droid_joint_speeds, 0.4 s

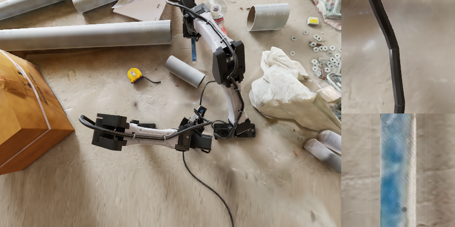R joints 25 140 124 -58 10 21, 504 -50 52, 32 -4 -95, 3 -100 5, 24. L joints -98 90 52 -41 -34 -65, 52 -52 73, 53 -24 -81, -48 -88 -5, 7. Camera -10 -12 849, 12 10 -99, 1 -100 -10

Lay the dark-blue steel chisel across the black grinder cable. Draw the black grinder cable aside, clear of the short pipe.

[0.00, -0.11, -0.15, 0.06, -0.05, -0.10, 1.00, -0.10, 0.11, 0.00, 0.06, -0.02, -0.10, 1.00]
